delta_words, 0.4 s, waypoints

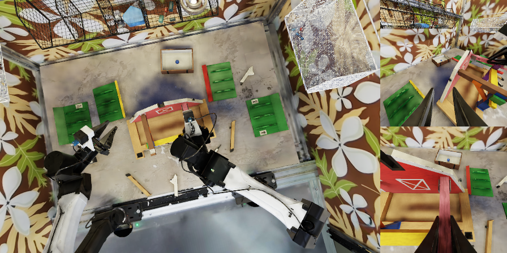R 0 693 63, -20 71 68, 96 0 27, 18. L -282 659 54, 58 17 80, 81 -7 -58, 34. Camera 867, 0 100 8, 100 0 0

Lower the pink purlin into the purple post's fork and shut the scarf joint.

R right 1 away 1 open 12 L right 0 tipaway 0
